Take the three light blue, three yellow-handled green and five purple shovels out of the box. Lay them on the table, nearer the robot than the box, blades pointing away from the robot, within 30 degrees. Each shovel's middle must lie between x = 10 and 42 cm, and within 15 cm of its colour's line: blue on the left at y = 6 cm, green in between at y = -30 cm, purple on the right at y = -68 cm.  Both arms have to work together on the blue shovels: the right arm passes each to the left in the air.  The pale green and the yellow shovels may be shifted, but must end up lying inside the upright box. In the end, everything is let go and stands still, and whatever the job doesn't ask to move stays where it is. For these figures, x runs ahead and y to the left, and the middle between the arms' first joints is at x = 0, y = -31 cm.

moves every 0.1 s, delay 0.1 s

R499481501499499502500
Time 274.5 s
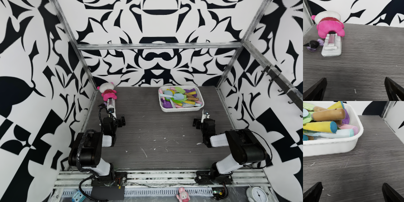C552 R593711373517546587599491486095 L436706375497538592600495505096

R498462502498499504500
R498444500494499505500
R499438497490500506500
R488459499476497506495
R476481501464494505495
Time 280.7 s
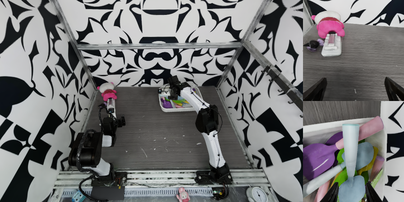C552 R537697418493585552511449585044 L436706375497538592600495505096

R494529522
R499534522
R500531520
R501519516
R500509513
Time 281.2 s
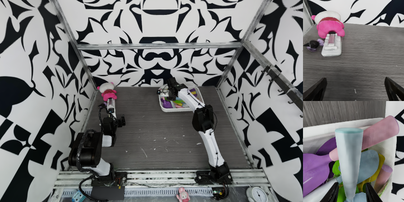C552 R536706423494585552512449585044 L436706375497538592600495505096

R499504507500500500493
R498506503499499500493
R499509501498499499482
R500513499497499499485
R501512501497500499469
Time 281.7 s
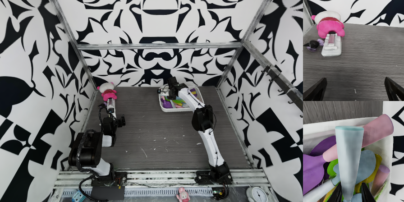C552 R536706425493585552512449585028 L436706375497538592600495505096

R501511502498500499477
R501510503499501499483
R501510503499501499483
R501509503500501499483
R504493496502501500490
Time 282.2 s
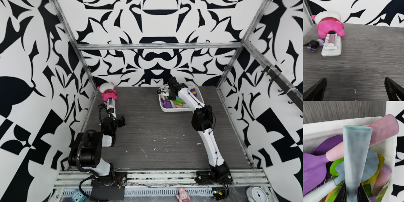C552 R536706424493586551511450586018 L436706375497538592600495505096

R507476489504501501490
R509455483504501501490
R509435484504501501490
R506428491506501502490
R505433491505501501490
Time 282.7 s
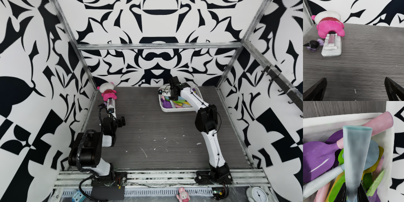C552 R539699419493586550511451586018 L436706375497538592600495505096

R502465493502501500490
R500495495499501498490
R499507496498501498490
R499506499
R500504500
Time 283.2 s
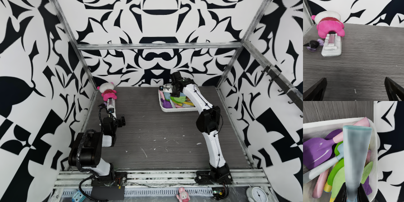C552 R539689417492585551511450586018 L436706375497538592600495505096

R499503501
R499503501
R499503501
R499503501
R498503501
R498503501
R498502502
R499502502
R499502502
R498502502
R491496483495501506490 L501487490501507508500
R484491464490501513490 L502475480501514515500
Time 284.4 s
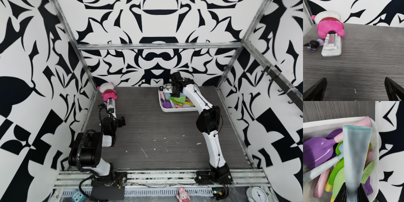C552 R540689417492586550511450586018 L436705375497538592600496505096

R479488444483503520490 L509464471504523525500
R474477434480505525490 L516463468504528532500
R468472428477507529490 L534480465503535537492
R466476423473509530490 L546494463502539539492
R466484417467510530490 L551503462504541539490
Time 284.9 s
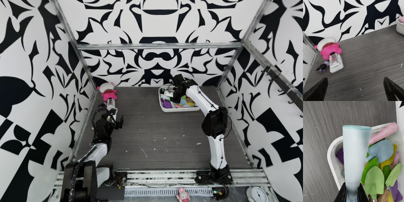C552 R535688396475592530524476594018 L440687366512527595594528480090

R466487416463511529490 L554504462508542538494
R465486415460511527490 L554501462512542536491
R466484415459511526490 L554498462516542535494
R466482414457511524490 L552493463520541533491
R467480414455511522490 L551490464524541531494
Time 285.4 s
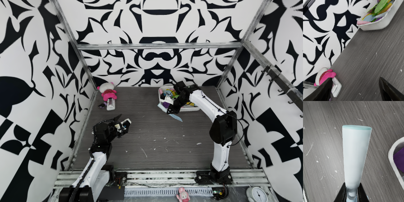C552 R526686366449586495537528589018 L459683354545525586553570451076

R468478419455509520490 L550485465527541529491
R470478424456508518490 L549480466531541527494
R473479434461506515490 L549480468533541524491
R476479443465505513490 L548479471535540521494
R482485469477503509490 L553482474536539517492
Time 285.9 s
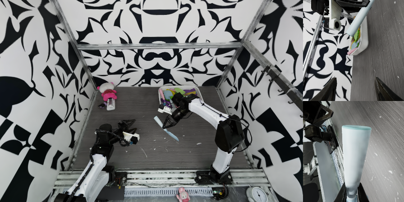C552 R517684338433564462537572558018 L477678342575521563502594466062

R489492489487503505490 L556484478535537514495
R493494499493502503490 L552487495527523509500
R494496500495501502490 L544488512519508504500
R495497499496500502490 L524491514512501501500
R495497499496500502490 L508491510508498500500
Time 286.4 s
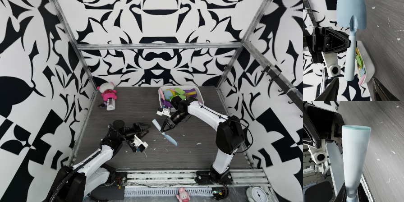C552 R514682333430557457535580549018 L498680337591521537479598494055

R495497499496500502490 L499488507506498499500
R495497499496500502490 L499489505504499499500
R495497499496500502490 L499490504503499499500
R495497499496500502490 L499491504503499499500
R495497499496500502490 L499491503503499499500
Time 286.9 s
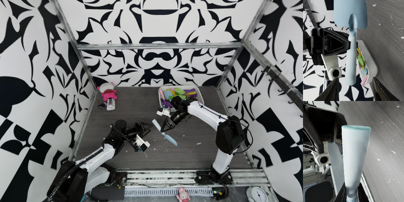C552 R514682333430557457535580548018 L499680338590520538479598498055

R497497499497500502490 L499491504503499499500
R498497499 L499492503
R499498499 L499492503
R499499499 L499492503
L499493503
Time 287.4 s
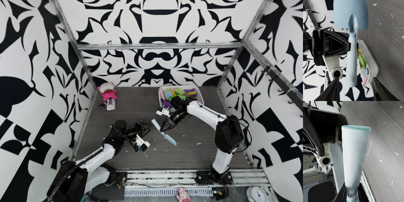C552 R513682333429554456534582546018 L499679338590520538479598499055

L499493503
L499492503
L499493503
L499493503
L499493503
L499493503
L499493503
L499493503
L511491508504499500500
L523490513507500501500
L530494515506500501500
L530499512503500500500
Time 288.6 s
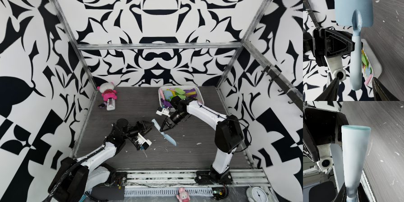C552 R513682333429554455534582546018 L501677340590519539479598501055

L525501511
L523500511
L516498509
L509496506
L504496502499499498460
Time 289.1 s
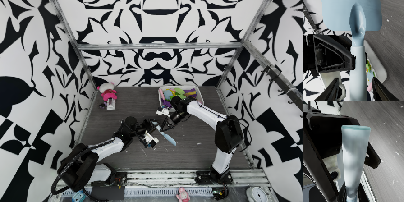C552 R513682333429554455534582546018 L511679344590519539477597505055

L504497501498500498460
L504498500498500498464
R501502500 L505495499500501497478
R501502500 L505495499500501497478
R501502500 L505495499500501497478
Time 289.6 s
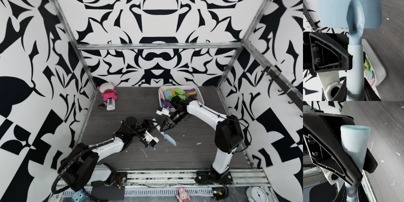C552 R513681333428553455533583545018 L511679345589520541477597503023

L504498496499502498490
L502501493498503499490
L502501493498503499490
L502501493498503499490
L502501494498503499490
L502501494498503499490
L502501493498503499490
L502501494498503499490
L502501493498503499490
L502501494498503499490
L502501494498503499490
L502501493498503499490
L502501493498503499490
L502501493498503499490
L502501494498503499490
R501501500501500499522 L502501494498503499490
R501501500501500499522 L502501494498503499490
R501501500501500499519 L502501494499503499490
R500498500 L502501495
R499497500 L501501496
R499496499 L501502497
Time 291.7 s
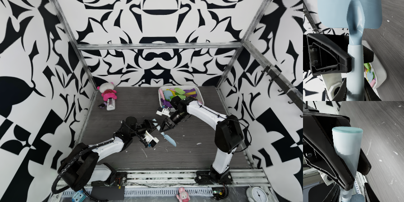C552 R514682333429555456535582546039 L512679344590519539478597503023

R499496499 L500503497
R511489507 L500503497
R522482514500500499500 L500503497
R535476528503502496500 L485501499491494500490
R545477537506504493500 L469499500484487501490
R550485548509510486500 L453508495472480502490
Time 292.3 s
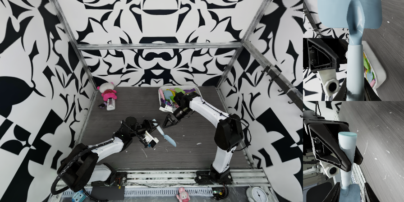C552 R518679338429556458536580547039 L511679344590519539478598503023

R551493555512514481500 L442523493463475504490
R551497563515518477507 L438539488455472504490
R551499568516520476507 L437547486450470504490
R552500570516523475507 L437544484450468502490
R554500572517524475500 L438539483451466500490
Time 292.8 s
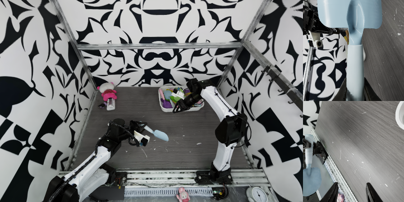C552 R538673365438578489563557553046 L490678341576534555487591461023

R555500573517526476500 L439535481454464498490
R555498575519527477500 L440531479456463497490
R554497573519527479505 L442530478458462496490
R553495572519527481505 L444530476459461495490
R546494564518525484505 L446530475461460494490
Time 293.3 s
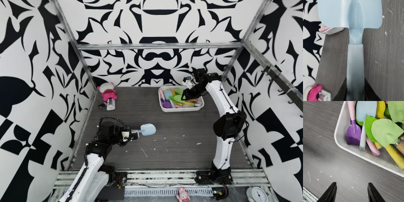C552 R557673390464591523588525539052 L467688336552560561520561423023

R542494558517523487500 L448530475462459493490
R525495535511514492500 L450528475463458492490
R510496518506507497500 L453525475465458492490
R502495509504503499500 L454521476468457491490
R500495507503502500500 L456518476471457491490
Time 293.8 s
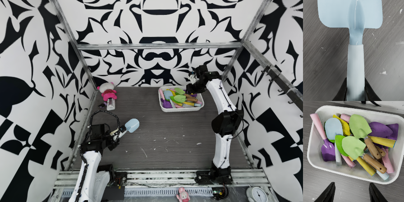C552 R567673404482590538596509525055 L446699329528581551567522429023

R501495507503502500500 L457516476473457490490
R502495507503502501500 L458514477474457489490
R502495507503501501500 L458516480477458489490
R502495507503501501500 L459518484480460490490
R501494507503501501500 L472529483484470492490
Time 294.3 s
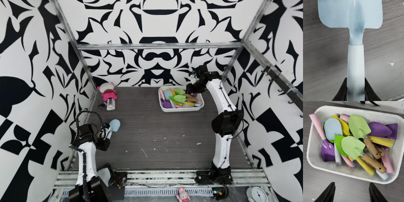C552 R567673404482591539597509524055 L428706323515592535597493477023

R500495507503501501500 L485538483487480494490
R500495507503501501500 L495540487492490497490
R500495507503501501500 L500540488493495498490
R501495507503501500500 L498527494497498500490
R501495507503501500500 L497518497
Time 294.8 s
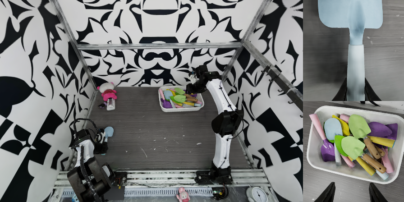C552 R567673404482591539597509524055 L424720319515595526599484500023

R501495507503501501500 L497510498499499501518
R501495506 L499506495498500500518
R500496506 L501505493497500499516
R500496506 L503505490495500498500
R500496505 L504505489495500498500
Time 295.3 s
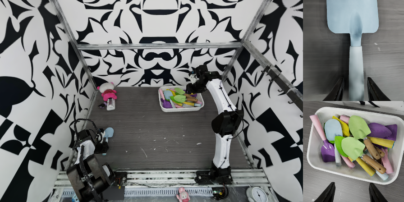C552 R567673404482590539597509524055 L422722321512595530599487500039

R500496505 L504506488495500498500
R500496505 L501485488497501499500
R501496505 L499465489499503500500
R501496505 L502445489502499497500
R500496505 L508437490504496494500
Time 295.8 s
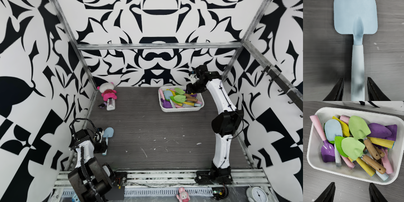C552 R567673404482590539597509524055 L420716322509594533599489502039

R500496505 L529441495503501489500
R500496505 L546445502503508486500
R501496505 L559457521502516485508
R501496505 L562466535502521485508
R500496505 L560473539501520485509
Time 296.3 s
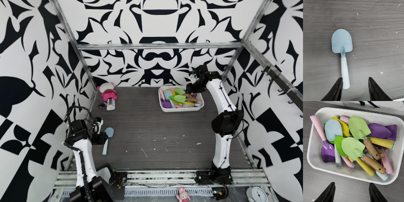C552 R567673404482590539597509524055 L429692329518587545598485489045

R500497504 L553475539501516486505
R500497504 L544475534503511489506
R500498504 L537474530505509490500
R500498503 L519486515501504495500
R500498503 L505499502497501498500
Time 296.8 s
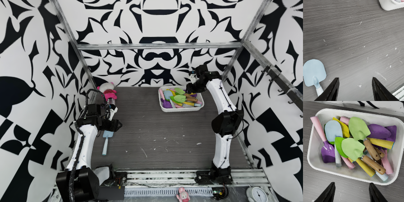C552 R567673405482590540597509524055 L447683344539582542591473469055

R501498503 L499504494496499500500
R501498503 L499504493496500501500
R500498503 L500504493496501501500
R500498503 L500504493497501501500
R500498503 L499504493497501501500
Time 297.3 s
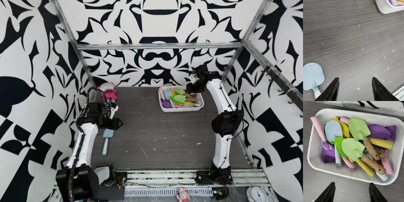C552 R567673405482590540597509524055 L449682346540581543591472468055

R501498503 L499504493497501501500
R501498503 L499504493497501501500
R500498503 L500504493497501501500
R500498503 L500504493497501501500
R500498503 L500504493497501501500
R500498503 L499504494497500501500
R501498503 L499504494497500501500
R501498503 L499504494497500501500
R486497507506498505500 L499504494497501501500
R471495510511496509500 L499504494497501501500
R459502516516493513500 L499503494497500501500
R449498522521491516500 L500503494497500501500
R441500532526489519495 L499503495497500501500
R437505541528488521495 L499503495
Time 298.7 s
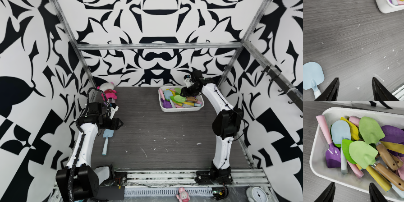C552 R557683407473586544594515530054 L449682346540581542591471469055

R435512543528487522494 L499503495
R433515544527486522500 L499503495
R437512546525487520500 L499502495
R443507545523489517500 L499503495
R457502540518493512500 L500502496
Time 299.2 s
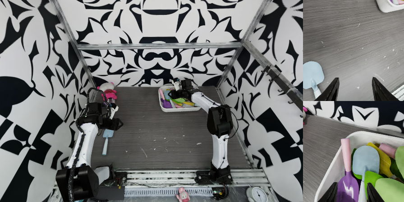C552 R537694418451567556585524546048 L449683345540582542591471469055

R468495537515497508500 L500502497
R484488526511499505500 L500501497
R496488514507500503500 L500501497
R501490507505500502500 L500501497
R500492505504500501500 L500501497
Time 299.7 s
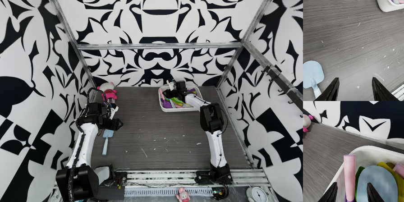C552 R527700428444556561581525553048 L449683345540582541591471469055

R498492504503500501500 L500501497
R499493504503500501500 L500501498
R500493504503500501500
R500493504503500501500
R500493504503500501500
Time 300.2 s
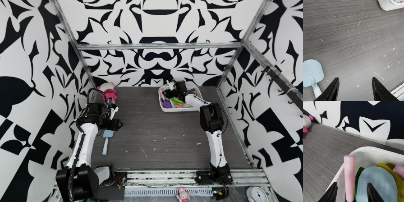C552 R527700428444556561581525553048 L449683344540583540591471470055

R500493504503500501500
R499493504503500501500
R499493504503500501500
R499494503
R499495503
R499496502
R499496502
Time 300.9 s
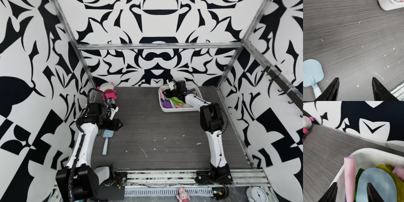C552 R526699429443555562581524553048 L449683344540583540591471470055

R500496502
R500496502
R500496502
R499496502
R499496502
R499496502
R500497502
R500497502
R491501508500501500500
R482505514
R478512520499501499500
R476523518497501498500
R480529514495501498500
R485529512495501498500
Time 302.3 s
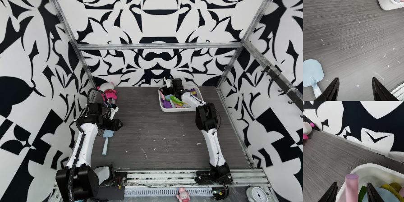C552 R521698436443551564581523554048 L449683344540583540591471470055

R493521507495501498500
R497513502496501499500
R501507499497501499495
R504505501498501499495
R505505501499501499483
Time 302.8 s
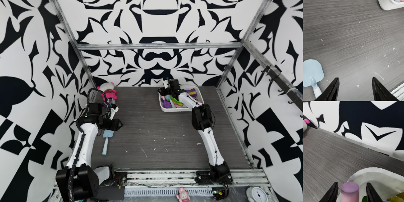C552 R517704439443554562581524553045 L449683344540583540591471470055

R505504502499501499485
R503504501499500499464
R503504501499500499471
R503505501499501499476
R503504501499501499476
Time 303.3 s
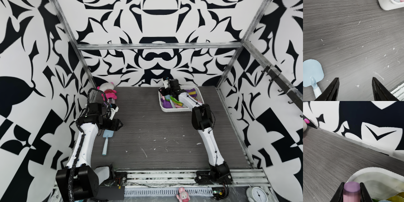C552 R517704439443554562581524553025 L449683344540583540591471470055

R503504501499501499476
R505478499501500500490
R508452498503500501490
R511435493503501501490
R514419488503501501490
R513407483504500501490
R511405480504500502490
R509417480503499501490
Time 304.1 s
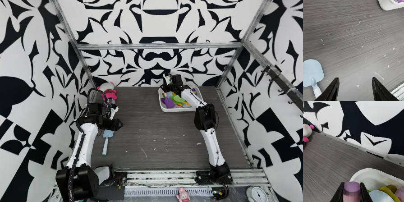C552 R520692437445555563582523552025 L449683344540583540591471470055

R509432480
R504468485498498500490
R498498488495498500490
R497505491496498500490
R497502493498498500490
